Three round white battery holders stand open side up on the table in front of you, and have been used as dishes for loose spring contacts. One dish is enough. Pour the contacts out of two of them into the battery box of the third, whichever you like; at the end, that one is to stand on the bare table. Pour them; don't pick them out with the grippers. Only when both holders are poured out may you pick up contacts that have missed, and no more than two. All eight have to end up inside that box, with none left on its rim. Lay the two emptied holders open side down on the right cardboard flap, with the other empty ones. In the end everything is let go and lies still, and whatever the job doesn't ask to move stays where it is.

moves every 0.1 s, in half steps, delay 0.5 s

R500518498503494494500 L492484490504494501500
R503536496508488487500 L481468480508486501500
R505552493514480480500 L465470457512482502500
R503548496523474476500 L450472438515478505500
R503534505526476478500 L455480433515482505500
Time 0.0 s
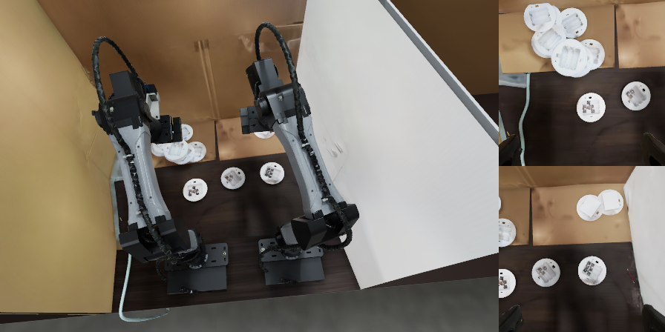C561 R511651370492587549599501514094 L437655362497590543599498511093

R502534511527476476500 L463494436513488504500
R502538513527476474500 L461506444514490503500
R502538511525478474500 L462510452512492502500
R502544509526478470500 L472504466515494505500
R504548509526476468500 L481498480517496507500
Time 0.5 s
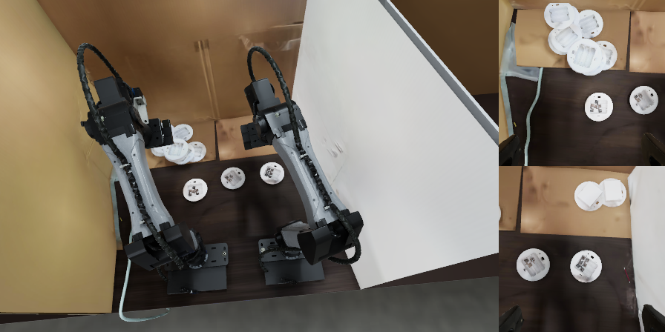C561 R512664366496587549596490525094 L428652354488588546597500525093

R504534509523482474500 L491494492515498507500
R504536509522482471500 L498490502513502506500
R502540511524480468500 L501488508509504504500
R502534509519484473500 L502490509508504501500
R507538507520484469500 L503490507508504501500
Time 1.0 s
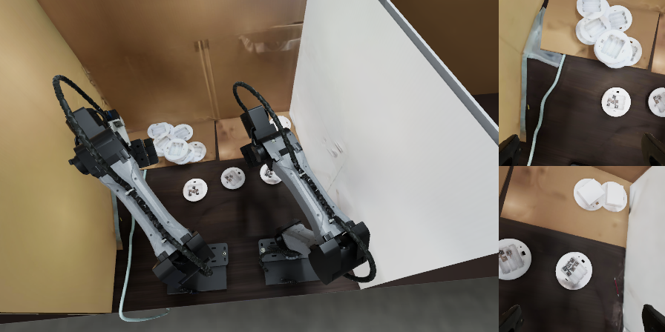C561 R512675365501583555589474537094 L421655343482586548593499536093

R506538511523482466500 L503492507506504501500
R505556505520478457500 L503492505506504501500
R507558505519480455500 L504494503
R503526515518488469500 L502496500
R503520517518488469500
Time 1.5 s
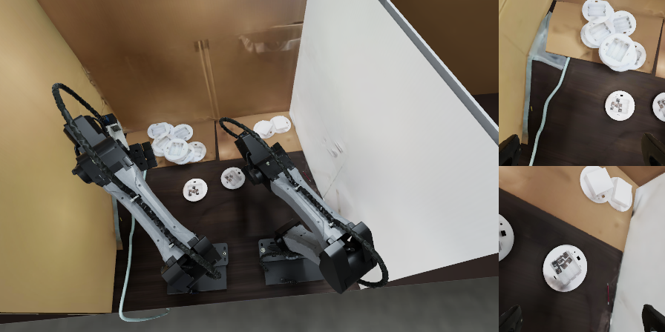C561 R513688363508579560576456548093 L420655342479584551593500537093

R503518519518490471500
R502524511514488470500
R504522511510490469500
R502512513511492474500
R502510513511494476500
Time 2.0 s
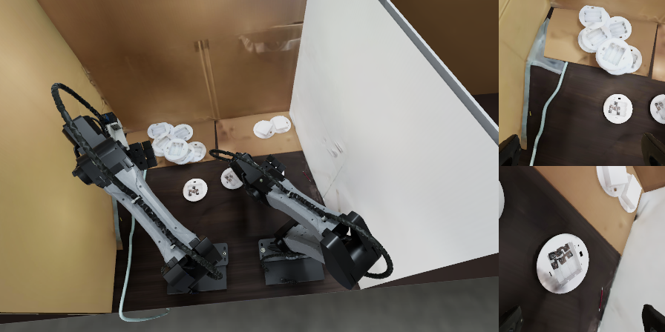C561 R513701361518572567554436555093 L420654343480582554593500536093

R504508511508494477500
R504504509508496481500
R504502509508496481500
R502506509506494479500
R505508507506494477500
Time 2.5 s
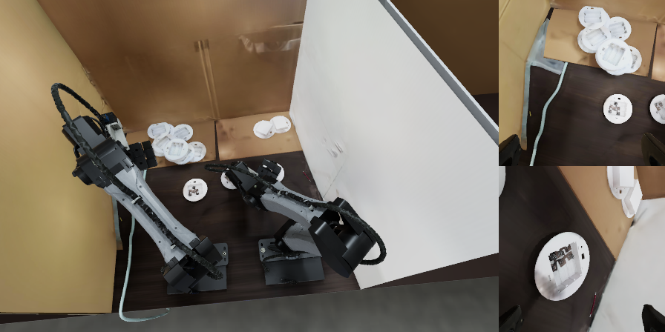C561 R513708362524568569539428557093 L420654343480582554593500536093

R505504507505496483500
R503496505506498489500
R503490507507500493500
R503490505505500493500
R504492503505500495500
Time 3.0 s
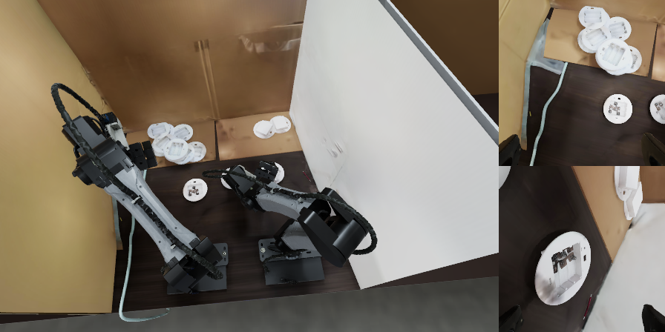C561 R513711362529564571528424558093 L420654343480582554593500536093

R504494503505500495500
R502494500
R502496500
hold
hold
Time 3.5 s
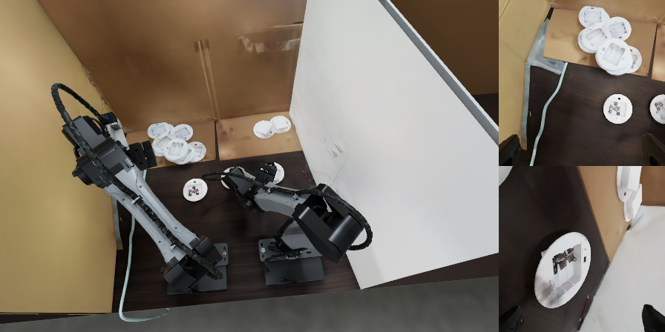C561 R513712363531562572523422558093 L420654343480582554593499536093

hold
hold
R502512498
R502522498498502500500
R502528498
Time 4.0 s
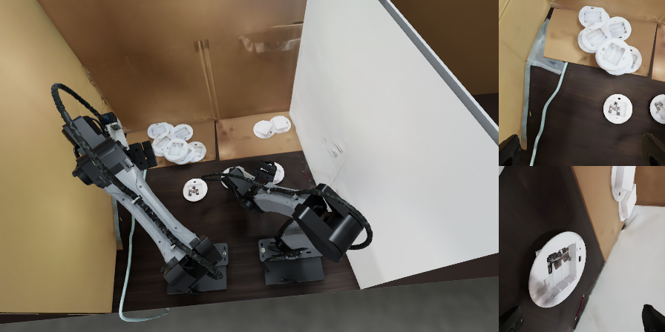C561 R513711363532560573522420556093 L420654343480582554593499536093

R500528502
R499522506
R498516512503502505500
R502508523505502505500
R503504529503500505500
R506504523
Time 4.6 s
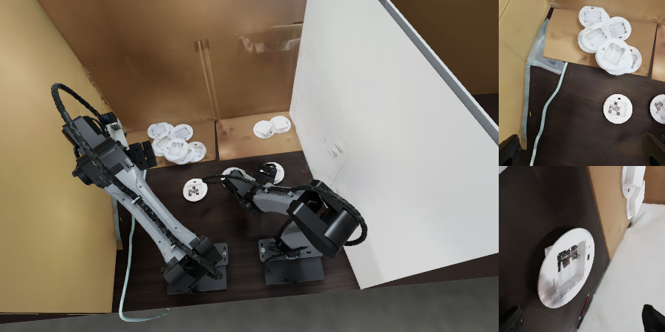C561 R514715362533561572520421558093 L420654343480582554593499536093

R501506518
R499506518497496504500
R499506518497496506500
R499506516497496506500
R499504516497496506500
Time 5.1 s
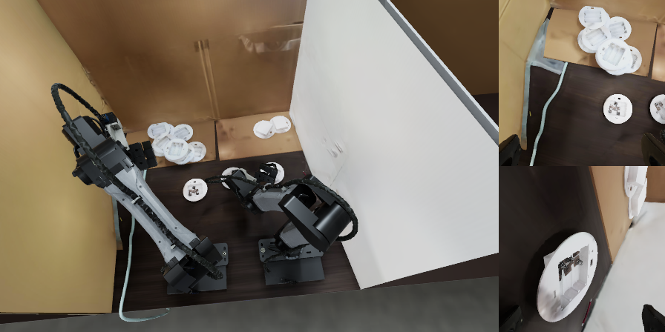C561 R515717365534559573521419555093 L420654343480582554593499536093

R497500516497496506500
R497500514497496504500
R494500511497496506500
R490500508499496506500
R491500506499496506500
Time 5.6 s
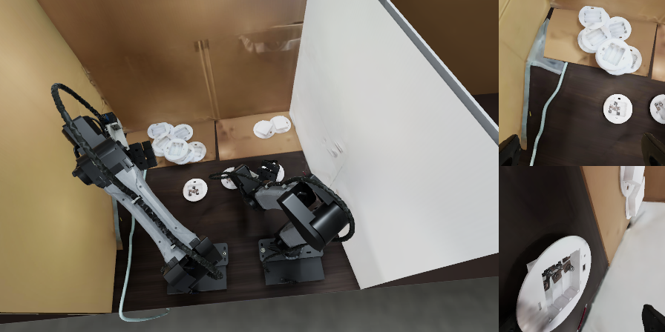C561 R517717368534559573521419555093 L420654343480582554593499536093

R491500506499498506500
R491500506499498506500
R493500507499498506500
R493500505
R493500503
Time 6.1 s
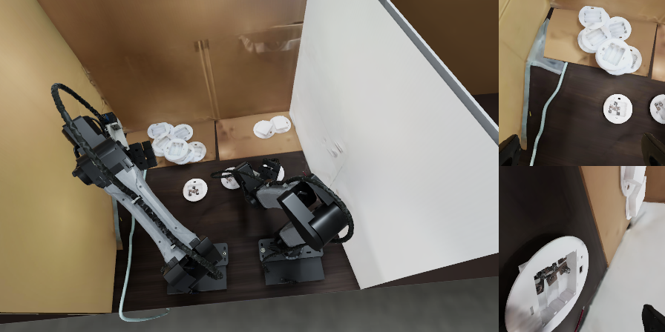C561 R518717369534559573520420556093 L420654343480582554593499536093

R494500501
R494500501
hold
hold
hold
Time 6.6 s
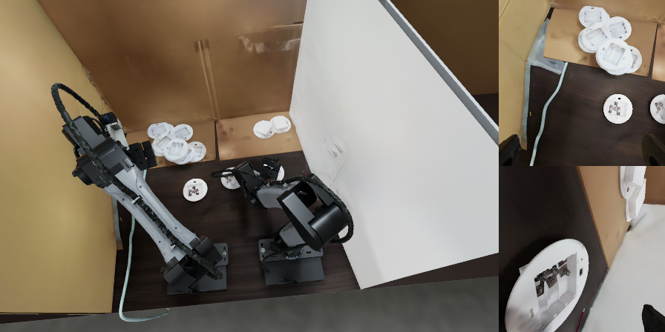C561 R517717370533560573521420556093 L420654343480582553593500536093

hold
hold
hold
hold
hold
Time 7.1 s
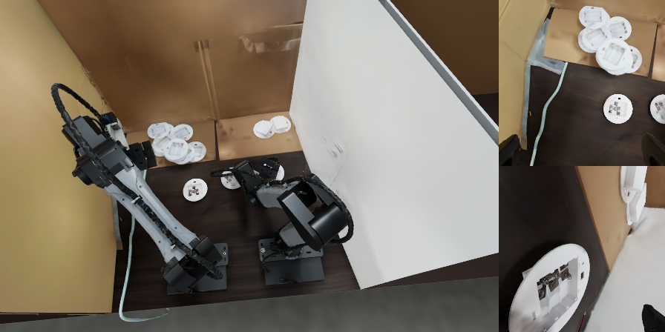C561 R516717370531561573521421557093 L420654343480582553593500536093

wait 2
R504498501502502500460
R504498501502502498460
R502498500502500500460
R502498500502500500460
R502498500502500500460
R500498500502500500475
R500498500502500500493
R501506496
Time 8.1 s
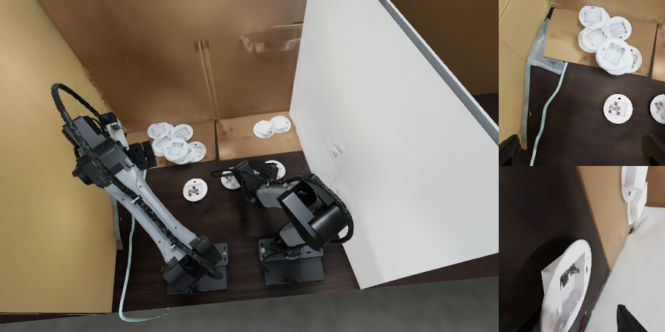C561 R516717370532561572522421557044 L420654343480582553593500536093

R501506496
R499506496
R499492496
R499478496
R489458496492486509499
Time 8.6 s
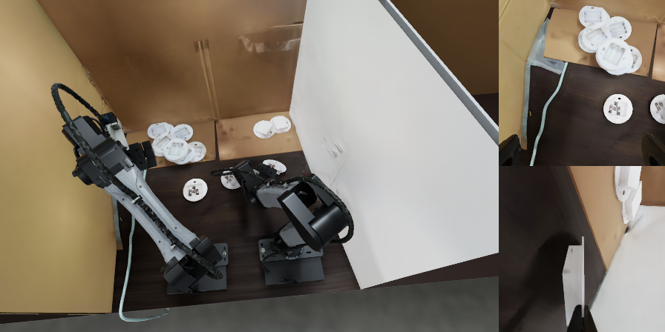C561 R517716370532560574522420555002 L420654343480582553593500536093

R476442500492474519499
R447432502489466526499
R421438498485458528499
R404456489480458523499
R402468480480460521499
R401472476482464519499
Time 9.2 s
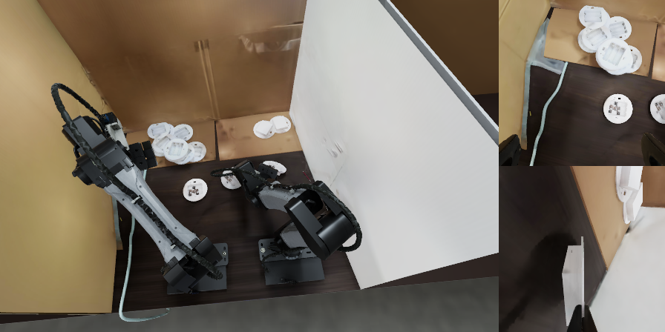C561 R516712369526563573524422558001 L420654343480582553593500536093

R403472474486470520499
R403470474488474520499
R403472474488476520499
R428476483491484515499
R429478479493486517499
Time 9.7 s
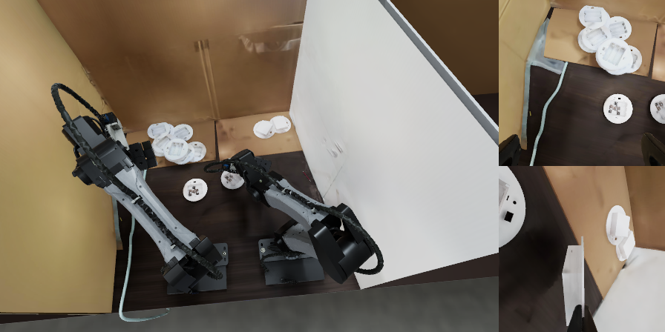C561 R501703368498571570520432570002 L420654343480582553593500536093

R423478474495484517499
R408476467494480519499
R427476478497486518499
R427478476496484522499
R422478471498482524499
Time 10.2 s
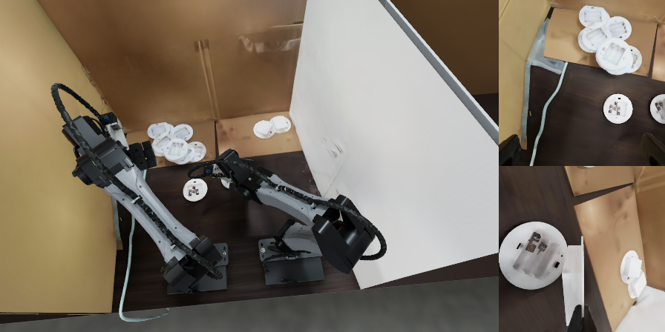C561 R487700363482575563515438577002 L420654343480582553593500536093

R405478462497478528499
R422478473500484524499
R425480474499482526499
R429480475499482528499
R428486469499478528499
